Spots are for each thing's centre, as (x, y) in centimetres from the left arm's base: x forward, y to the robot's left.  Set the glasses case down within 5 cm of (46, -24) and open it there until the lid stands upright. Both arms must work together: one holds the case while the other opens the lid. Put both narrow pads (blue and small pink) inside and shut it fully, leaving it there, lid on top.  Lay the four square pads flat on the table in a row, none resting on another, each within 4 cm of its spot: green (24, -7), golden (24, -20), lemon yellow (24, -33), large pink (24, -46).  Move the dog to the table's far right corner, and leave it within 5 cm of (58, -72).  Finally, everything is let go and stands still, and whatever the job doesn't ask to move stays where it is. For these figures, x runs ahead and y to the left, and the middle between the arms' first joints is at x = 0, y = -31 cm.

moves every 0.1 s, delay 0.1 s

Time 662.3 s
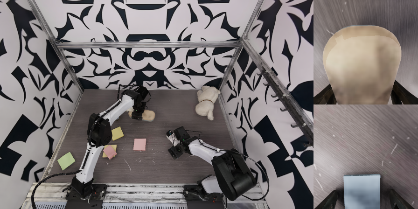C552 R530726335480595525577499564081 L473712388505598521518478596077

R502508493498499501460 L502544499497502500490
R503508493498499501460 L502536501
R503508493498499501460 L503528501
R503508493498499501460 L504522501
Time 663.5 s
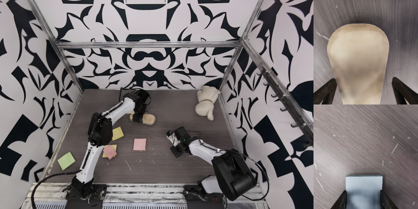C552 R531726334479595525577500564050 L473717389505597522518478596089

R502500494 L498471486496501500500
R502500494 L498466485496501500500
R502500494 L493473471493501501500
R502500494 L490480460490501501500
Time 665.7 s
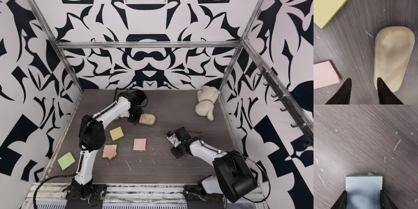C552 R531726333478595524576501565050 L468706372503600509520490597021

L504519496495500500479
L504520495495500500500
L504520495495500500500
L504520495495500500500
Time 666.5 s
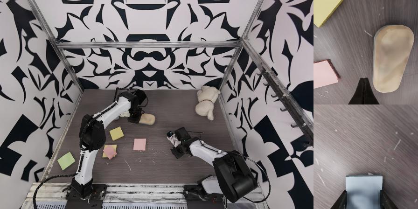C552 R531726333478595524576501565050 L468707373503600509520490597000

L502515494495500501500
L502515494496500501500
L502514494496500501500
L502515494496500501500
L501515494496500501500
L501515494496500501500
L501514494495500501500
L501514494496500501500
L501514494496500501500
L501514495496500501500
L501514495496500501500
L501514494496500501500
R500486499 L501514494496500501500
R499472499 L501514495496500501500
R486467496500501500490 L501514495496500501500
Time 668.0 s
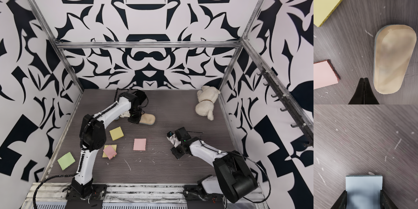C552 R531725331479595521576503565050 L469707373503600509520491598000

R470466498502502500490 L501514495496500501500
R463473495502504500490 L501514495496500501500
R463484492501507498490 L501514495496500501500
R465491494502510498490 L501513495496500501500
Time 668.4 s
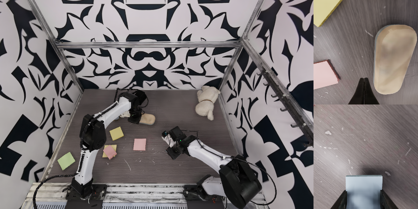C552 R520717327476595521574504567050 L469708372503600508520491598000

R462495496502511498490 L501510495497500500500
R472495502503510498490 L501505497
R470494505505511499490 L501501498
R466494505506510500490
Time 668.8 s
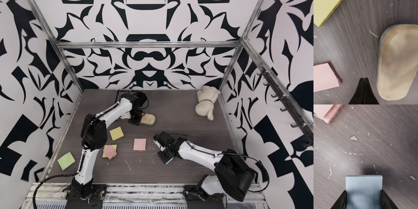C552 R511719323479596519577504564050 L469711371503600505520494598000

R457495501506509500490
R466494505506508501490
R474502510507509502490
R480511512507508502490
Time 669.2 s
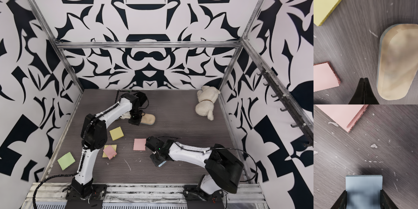C552 R501720319481596519578503562050 L469711371503600505520494598000

R484518512507506501490
R488520511506504501490
R492512511506504502490
R493503512506503502490
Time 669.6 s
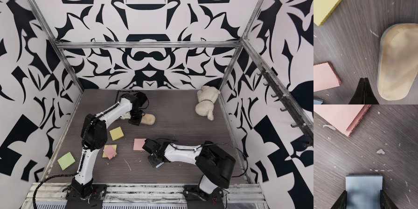C552 R498726320481596521580503559050 L469711371503600505520494598000

R495502510506503501540
R497501509505502500540
R498501508504502499534
R500500500500500500500
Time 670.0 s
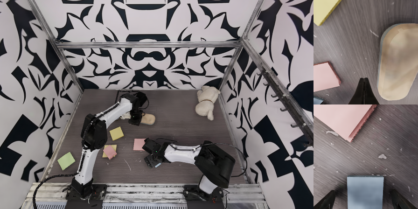C552 R497726320479595521580504559088 L469711371503600505520494598000

R500500500
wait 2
R501491499
R503471495503502499500
R507452490505502498500
R506445493507503499500
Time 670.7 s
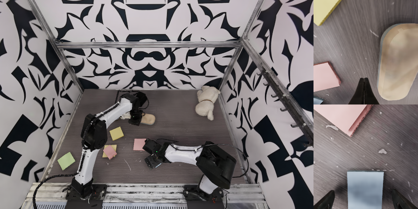C552 R499723317480596519580504560089 L469711371503600505520494598000

R502458500507503500500
R504479504505504498500
R506493505503504496500
R502494506504503497500
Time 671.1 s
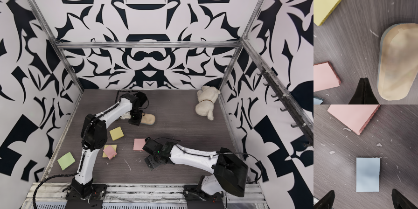C552 R500714315480596521581504559089 L469711371503600505520494598000

R499492508505502499500
R497492509505502500500
R496492509505502500500
R496491509505502500500
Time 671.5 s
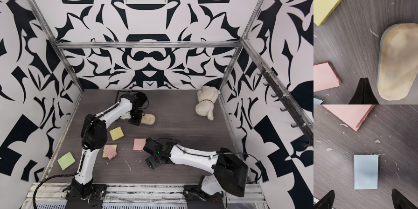C552 R501714315481596521581503559089 L469711371503600505520494598000

R496492509505502500500
R496491509505502500500
R495491509505502500500
R495491509506502500500
R495491510506502501500
R495491510506502501500
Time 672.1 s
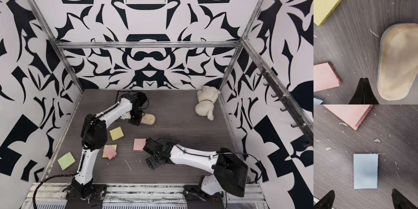C552 R501714315481596521581503559089 L469711371503600505520494598000

R495491520507499504500
R496492530509496507500
R497492543512491512500
R497493549514487515500
R492490540513486514500
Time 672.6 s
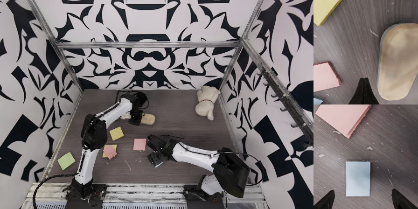C552 R503715322477594523580505560089 L469711371503600505520494598000

R487487542515484516500
R486486546516482517500
R488488540514484515500
R489488544515484515500
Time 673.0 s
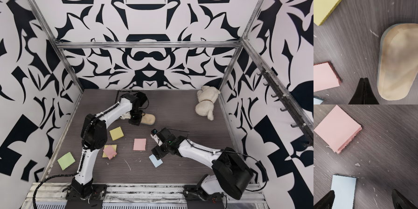C552 R505715335460587529571510569089 L469711371503600505520494598000

R488491544515482516500
R489493537513484514500
R491492541514484515500
R489490543515482516500
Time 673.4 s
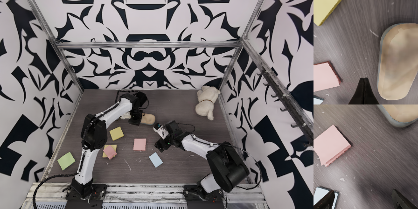C552 R505716345448580529563512577089 L469711371503600505520494598000

R488489538514484514500
R490486545516484515500
R487479550518482518500
R487480545517484516500
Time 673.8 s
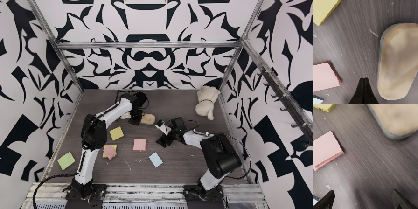C552 R505718356433570526549515586089 L469711371503600505520494598000

R491482546517484516500
R491483545517483516500
R491484540515485514500
R495488539515486514500
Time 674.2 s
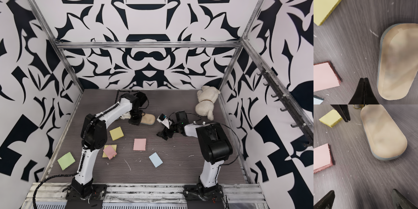C552 R505717367423559524538513592089 L469711371503600505520494598000

R495489533514486513500
R494492533513487513500
R496492528511489510500
R495496518509492508500
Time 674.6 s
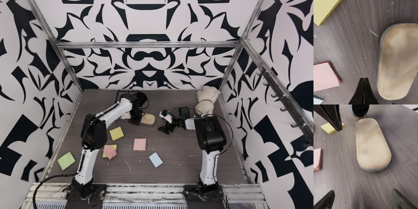C552 R505717376415548520527508596089 L469711371503600505520494598000

R495500512507494505500
R496504508505496504500
R497506509505497503500
R498504511505498503500
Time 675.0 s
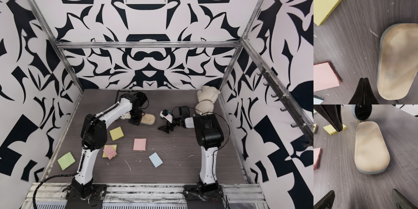C552 R504719378412544517522507597089 L469711371503600505520494598000

R498503512505498502500
R498503512505499502500
R498502512505499502500
R498500511505499502500
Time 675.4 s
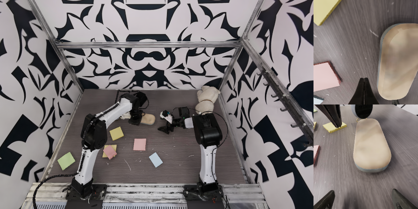C552 R504721378411543516521506598089 L469711371503600505520494598000

R499499510504499502500
R499497510504499502500
R499497510504499501500
R499497510504500501500
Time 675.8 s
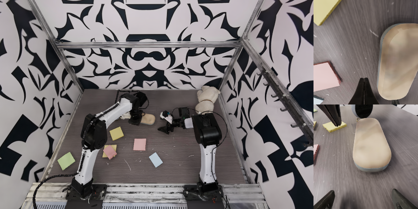C552 R504722379411542516520506598089 L469711371503600505520494598000

R499497510504500501500
R499498509503500501500
R499498509503500501500
R499498509503500501500
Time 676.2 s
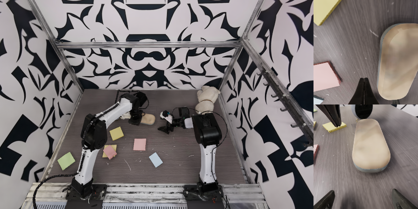C552 R504721379411542516520505598089 L469711371503600505520494598000

R499498509503500501500
R499498509503500501500
R499498509503500501500
R499498507
R499498505
R499499502
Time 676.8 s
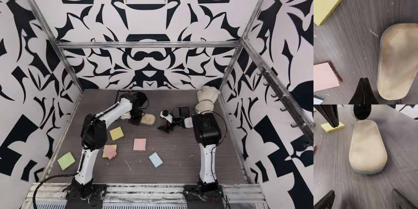C552 R504721381411541517520503598089 L469711371503600505520494598000

hold
hold
hold
R491505505 L500510501498500501500
R483511508 L500519502496501501500
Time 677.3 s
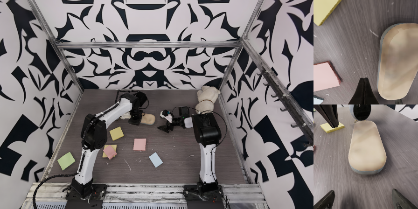C552 R504721381410541518520502598089 L469711371503600505520494598000

R476514511 L501528503494501502500
R472514509 L501535504493501502500
R477510508 L500535504493501502500
R482506508 L499533503493501502500
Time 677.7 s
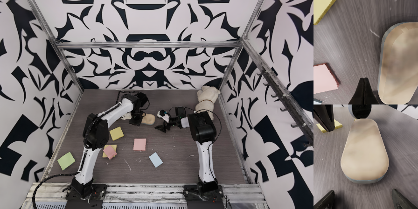C552 R496725384409539516518502598089 L469716371502600501520498598000

R487506506499503498500 L500527504494502501500
R488506505499503498500 L501526505495502501500
R488506504498502498500 L499526504495502501500
R491506503498502497500 L498522503495501501500
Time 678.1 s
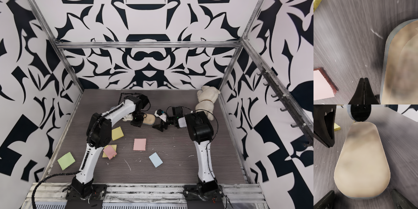C552 R493725386409538516518501598089 L470721371501600498522501598000

R492506503498503497500 L497518503496501501500
R492506502498503497500 L497514503497500501500
R490507502498502497500 L496513502497500501500
R488507502498502498500 L496513502497500501500
